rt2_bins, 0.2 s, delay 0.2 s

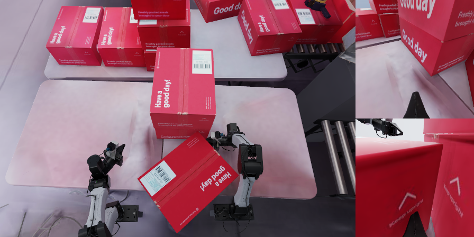R 374 -156 97, 4 99 -10, 100 -5 -2, 0. L 318 274 192, 83 -48 -28, -49 -87 1, 0. Camera -17 0 1248, 42 -1 -91, -1 -100 1

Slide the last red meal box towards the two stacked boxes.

0 128 132 128 128 128 130 255 128 128 128 128 128 128 255
